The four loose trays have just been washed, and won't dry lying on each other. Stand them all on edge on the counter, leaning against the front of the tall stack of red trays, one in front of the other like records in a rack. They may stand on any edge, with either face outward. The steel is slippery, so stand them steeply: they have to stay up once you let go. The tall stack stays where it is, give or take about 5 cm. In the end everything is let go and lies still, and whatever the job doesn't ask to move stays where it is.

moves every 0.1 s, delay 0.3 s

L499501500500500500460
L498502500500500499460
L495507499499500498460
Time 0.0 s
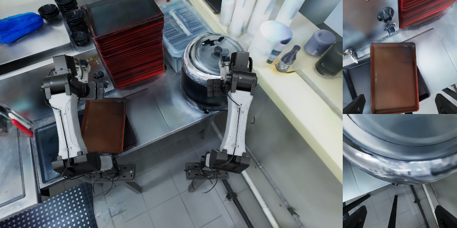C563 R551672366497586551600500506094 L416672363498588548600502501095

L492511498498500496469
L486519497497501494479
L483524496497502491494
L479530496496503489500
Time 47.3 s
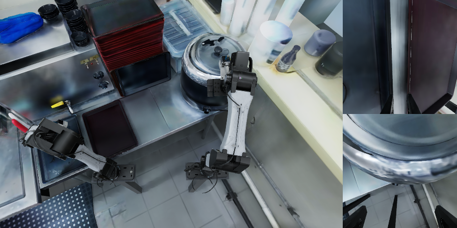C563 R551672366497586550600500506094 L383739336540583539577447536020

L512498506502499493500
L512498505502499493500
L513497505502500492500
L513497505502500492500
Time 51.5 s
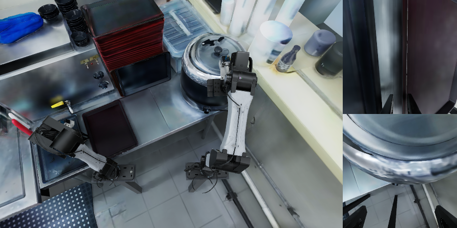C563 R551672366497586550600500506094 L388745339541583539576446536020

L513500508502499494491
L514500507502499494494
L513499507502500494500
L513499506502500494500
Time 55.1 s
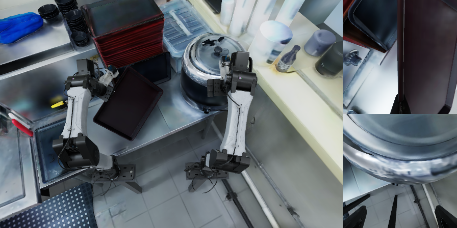C563 R551672366497586550600500506094 L432692379519587545583510445003

L527478545514512529498
L526482545515512527498
L527483547517511525498
L526485546518510522498
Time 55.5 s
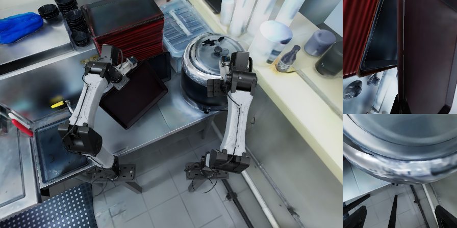C563 R551672366497586550600500506094 L444686392502586551566537435003

L526486545519509520498
L525486542518508516498
L524486539518507514498
L522487533516506511498
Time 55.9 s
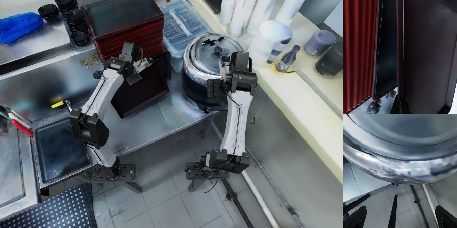C563 R551672366497586550600500506094 L455688404489579561543559432003

L519488529514505509498
L516489523512504506498
L513492519510503505498
L511492514508502504498
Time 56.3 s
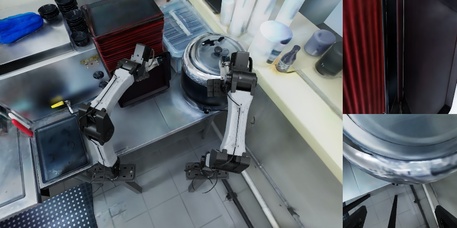C563 R551672366497586550600500506094 L461689411485571569532570436003

L510492511507501503498
L509492509506501502498
L508492508505501501498
L506492507505501501498
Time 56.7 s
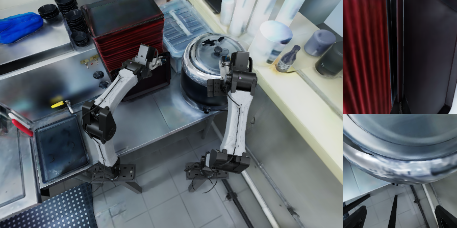C563 R551672366497586550600500506094 L464689415484566574526575439003

L506493506505501501498
L506492505504501500498
L506492505504500500498
L506491505504500500498
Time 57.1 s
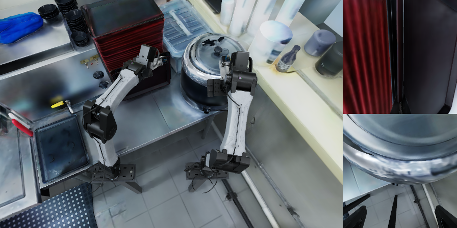C563 R551672366497586550600500506094 L464689416483565574526576440003

L506491505504500500498
L506491505504501500498
L506491505504501500498
L506490505504501500498
L505491505504500500498
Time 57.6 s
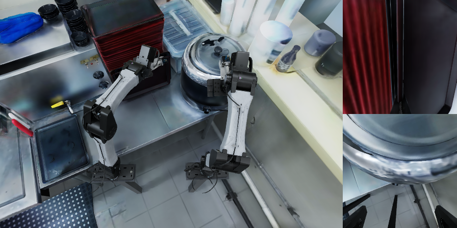C563 R551672366497586550600500506094 L464690416483565574525576440003

L504490504504500500498
L505490504504500500498
L504490504504500499498
L504490504504500499498
L504491505504501499498
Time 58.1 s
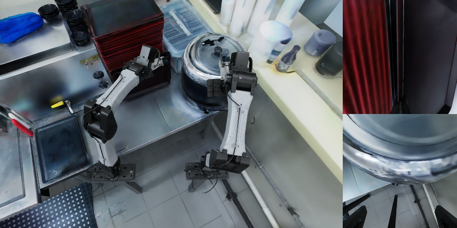C563 R551672366497586550600500506094 L465690416483564574525576440003

L504490505504501499498
L504490504504501499498
L504491504504500499498
L504491504503500499498
L504491504503500499498
L504491504503500499498
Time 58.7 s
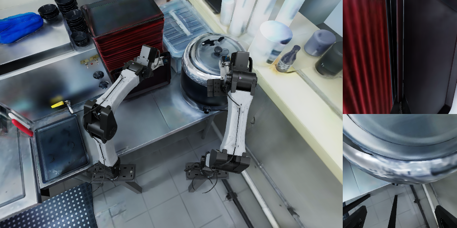C563 R551672366497586550600500506094 L465690416483564575525576440003

L504491504504500499498
L504490504504500499498
L504490504504500499498
L503490503503500499498
L503491503503500499498
L503491504503500499498
L503492505503500499498
L502494507504501499498
L501496510504501499498
L499500514504501499498
L499505516503502499498
L498506514
L498507512
L498507511
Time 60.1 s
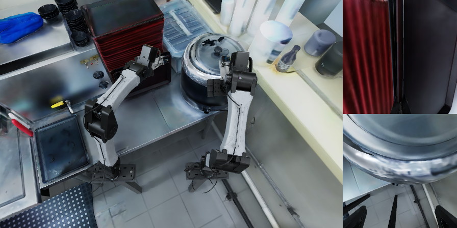C563 R551672366497586550600500506094 L466690419483563576524577442003

L500508510502502498498
L499507508
L499508507
L500507507
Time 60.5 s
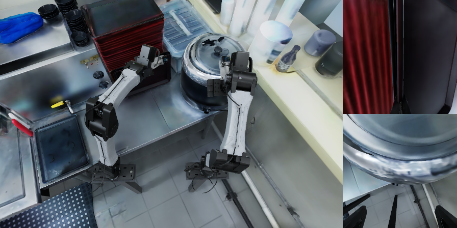C563 R551672366497586550600500506094 L465692421484562577524578442003

L501506506
L500507506
L500506505
L500505505
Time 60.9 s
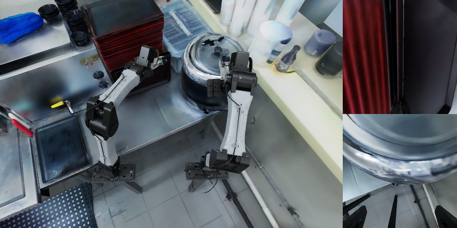C563 R551672366497586550600500506094 L465695422484562577524578442003

L500504504
L500503503
L499503503
L499503503
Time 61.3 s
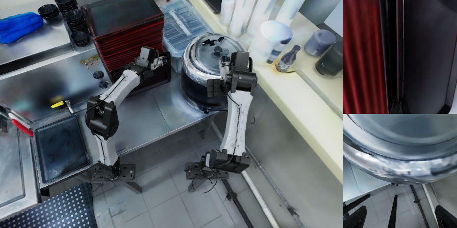C563 R551672366497586550600500506094 L465696423485562577525578442003

L499503503
L499503503
L500503502
L500503502
L500502501
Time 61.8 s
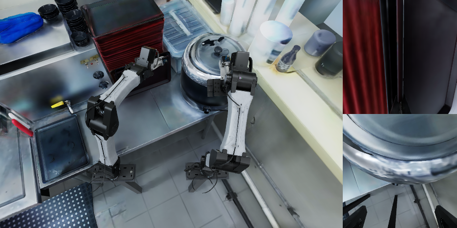C563 R551672366497586550600500506094 L465696423485562577525578443003

hold
hold
hold
hold
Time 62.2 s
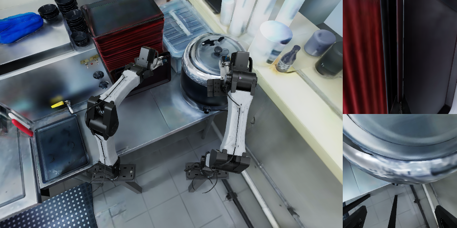C563 R551672366497586550600500506094 L465696423486561578525578443003

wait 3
L500501500500500501519
L500501500500500501519
L500501499500500500514
hold
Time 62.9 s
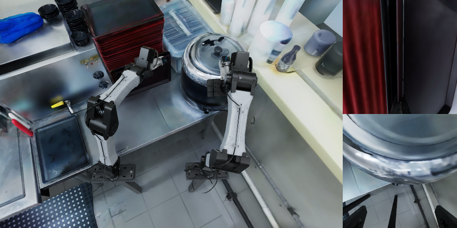C563 R551672366497586550600500506094 L465696424486561578525578443007

hold
hold
L500500498
hold
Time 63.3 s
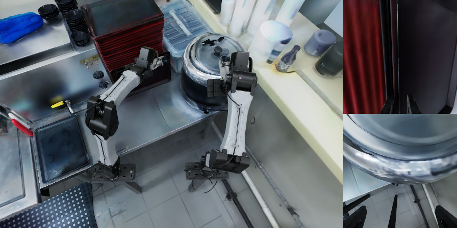C563 R551672366497586550600500506094 L465696424486561578525579443020

L500497497
L500495497
L501490495
L502484493
L504476488
L505467484
L504463473500498500500
L504461461
L494470451499493498500
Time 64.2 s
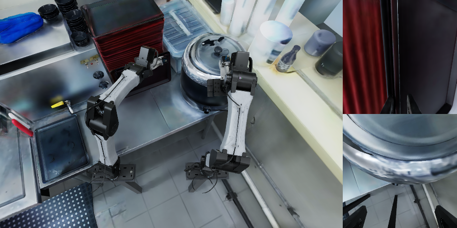C563 R551672366497586550600500506094 L464695423485562577524578442020

L484482447498488497500
L467505446494479497500
L458522448490473497500
L451530448489468496500
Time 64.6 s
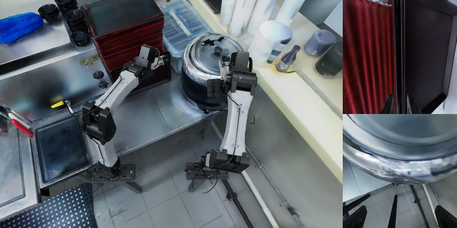C563 R551672366497586550600500506094 L466686414485561578525579444020

L446531447489466496500
L442529444490463496500
L439526443492461496500
L441526441492460497500
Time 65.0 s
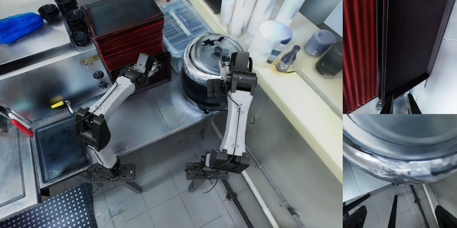C563 R551672366497586550600500506094 L453695400468569565543571445020

L442526440492461497500
L444525440491461498500
L445525440491461498500
L448524441491461499500
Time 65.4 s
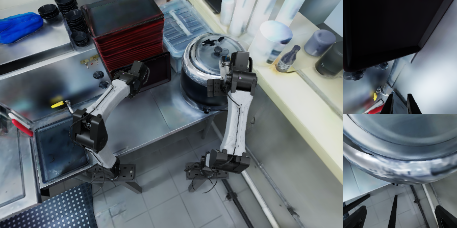C563 R551672366497586550600500506094 L438704389453575546562565456020

L452525441490461499500
L456525444489462499500
L458527445487463498500
L461529448486464498500
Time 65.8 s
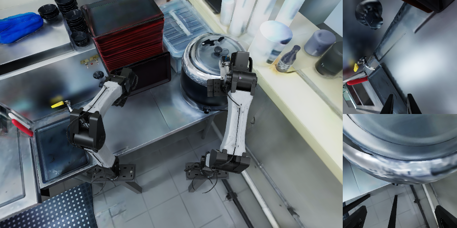C563 R551672366497586550600500506094 L419714376442579519576561479020

L464528449485465498500
L470525453486468498500
L473522455486470498500
L477519458487473498500
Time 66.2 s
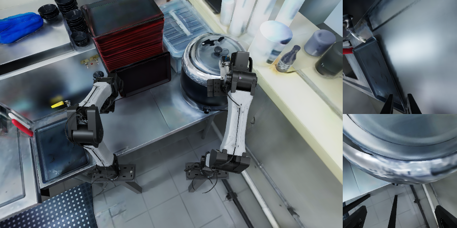C563 R551672366497586550600500506094 L402724364443581487581558508020

L480516461487476498500
L485513465488480498500
L488511468489484498500
L492510472490489498500
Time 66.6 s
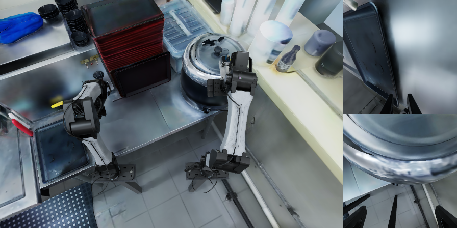C563 R551672366497586550600500506094 L390733355452581466577558528020

L494510474491493499500
L498510476492496499500
L499508479493498499500
L500504482493499499500
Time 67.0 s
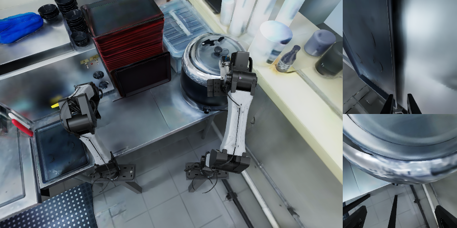C563 R551672366497586550600500506094 L385738350457580457573558536020

L500502485493500499500
L501499485492500499500
L502498485492500498500
L502497485491501498500
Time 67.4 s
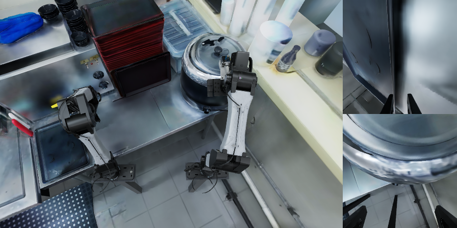C563 R551672366497586550600500506094 L384741348458580456572558538020

L503497484491501498500
L503497484491501498500
L504496484491501498500
L503496485491501498500
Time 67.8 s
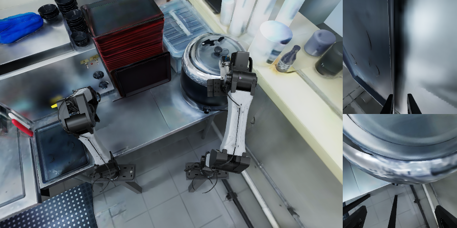C563 R551672366497586550600500506094 L383742348458580457572558539020

L503496485491500498500
L504495485491500498500
L504495485491500498500
L504495485491501498500
L504495485491501498500
L504495485491501498500
L504495485491500498500
L504495485491500498500
L504495485491500498500
L504495486491501498500
L503495486491501498500
L503495486492501498500
L503495486492500499500
L503495486492500499500
L503495486492500499500
L503495486492500498500
L503495486492500499500
L503495486492500499500
L503495486492500499500
L503495486492500499500
L503495486491500498506
L502496486492500498506
L499496488493499499500
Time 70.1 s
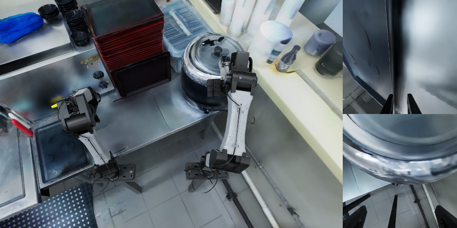C563 R551672366497586550600500506094 L383742347458580457572558538020

L496496490495498499500
L495497489495498499500
L495499490495498499500
L495501491496500499500
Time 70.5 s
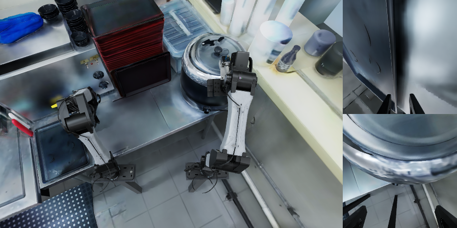C563 R551672366497586550600500506094 L383742345460578452572559536026

L496503491496501499500
L496504491497501499500
L496506491
L496507492
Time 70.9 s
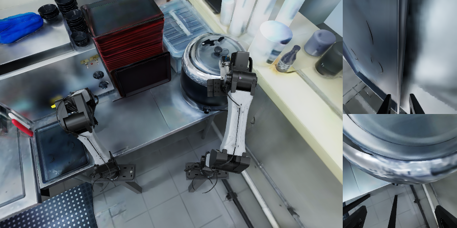C563 R551672366497586550600500506094 L381743343461577450572560536026

L496507494
L496506495499501500489
L496506495499501500489
L496506495498501500488
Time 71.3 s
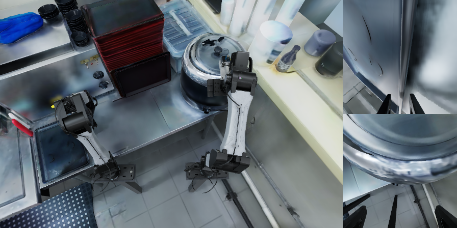C563 R551672366497586550600500506094 L380744340461577449572560536026

L496505495498501500494
L497504496
L498503496
L499502497
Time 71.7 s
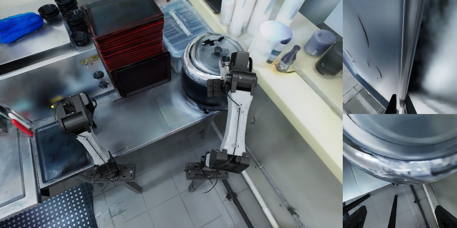C563 R551672366497586550600500506094 L379747339461577449572560536009

L499501497
L499500497498501499491
L499500497498501499491
L500500497
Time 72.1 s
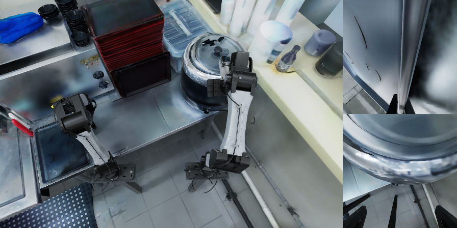C563 R551672366497586550600500506094 L379748339461577449572560536009

L502501498
L502501498
L502501498
L502500498
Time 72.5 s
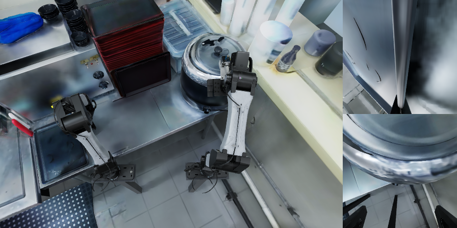C563 R551672366497586550600500506094 L378747339460576449571561534003

L503498498
L503496498
L504491496
L506487494
L511478488501500497498
L516470481502500496498
L520456480506501494498
L520445482509501494498
L520436493514500493498
L521432502518499493498
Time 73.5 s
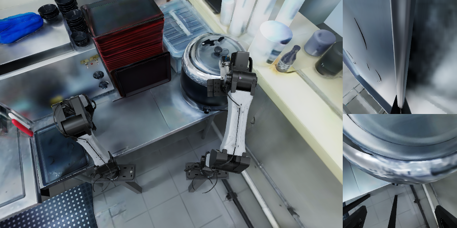C563 R551672366497586550600500506094 L381742335462579452573557537003

L524432518521496492498
L525432531524493493498
L533436539525489492498
L540441543526486491498
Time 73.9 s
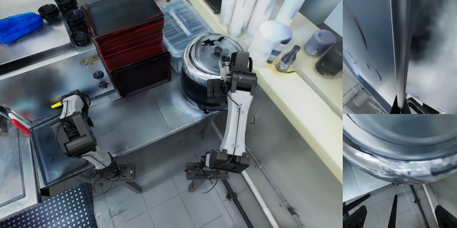C563 R551672366497586550600500506094 L386723337467589469575545548003

L547445543526482490498
L549448543526479488498
L553452542525477486498
L554456542524476485498
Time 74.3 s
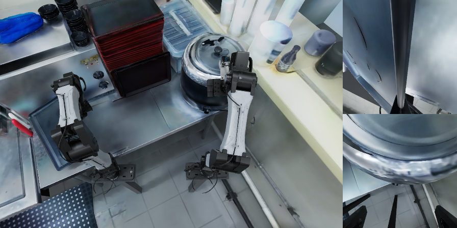C563 R551672366497586550600500506094 L393706350474596489573527562003

L557461541524475483498
L558462542524474482498
L558465544525473481498
L558467547525473480498
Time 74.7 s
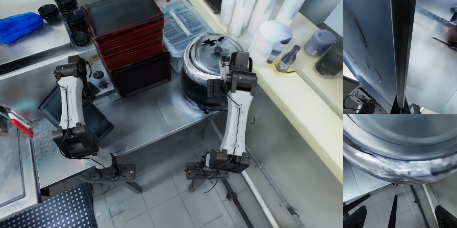C563 R551672366497586550600500506094 L410690366487598514561497579003

L557471551527473480498
L556472555528474480498
L554475558529475480498
L552479559529476481498
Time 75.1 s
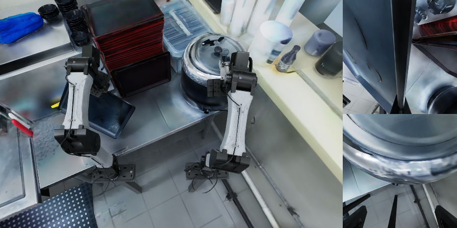C563 R551672366497586550600500506094 L426684375497596529542475587003

L547485559528477482498
L543488558527478484498
L538488556527480485498
L535486553527482486498
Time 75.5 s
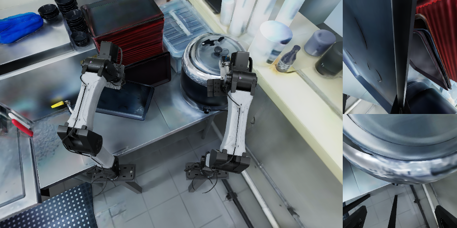C563 R551672366497586550600500506094 L444682387505588548518452586003

L530485548526484488498
L527483545525486489498
L522482539523489490498
L519481534521491491498
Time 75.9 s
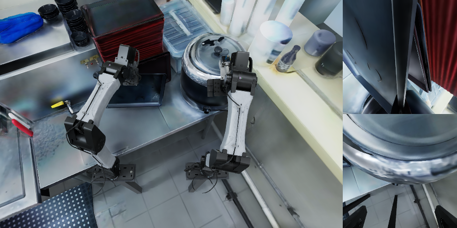C563 R551672366497586550600500506094 L457687400504577563496437577002

L516480528519493492498
L515479524517494493498
L513479519515496494498
L511479516513497495498
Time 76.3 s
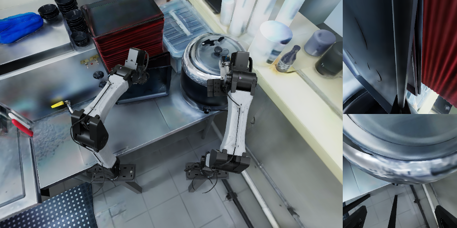C563 R551672366497586550600500506094 L462689407502570571487430570002

L509479513511498496498
L508479512510499496498
L508479510510499496498
L507478509510500496498
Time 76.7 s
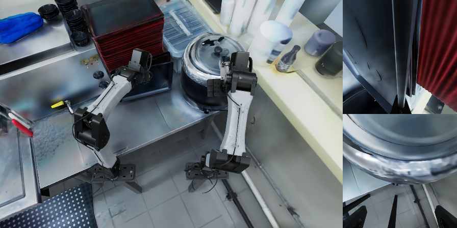C563 R551672366497586550600500506094 L464689410500566575483426565002

L507478509509500496498
L507479508509500496498
L507479508509500496498
L507479508509500497498
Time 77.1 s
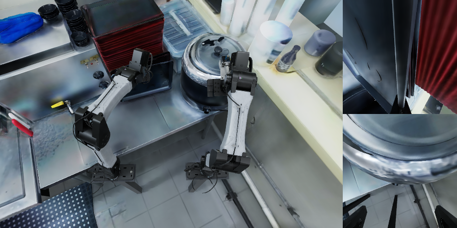C563 R551672366497586550600500506094 L464689411500565576482425564002

L507479508509500497498
L507479508509500497498
L508479508508501496498
L508479508508501496498
L508479507508501496498
L508479507508501496498
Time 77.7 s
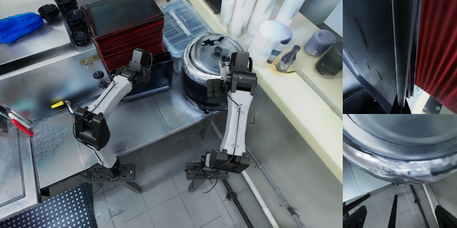C563 R551672366497586550600500506094 L464689411499565576481425564002

L508479507508501496498
L508479507508501496498
L508479508508501496498
L508480507508501497498
L507482506507501497498
L505483505506501497498
L504485504506500498498
L504485504505500498498
L504485504505500498498
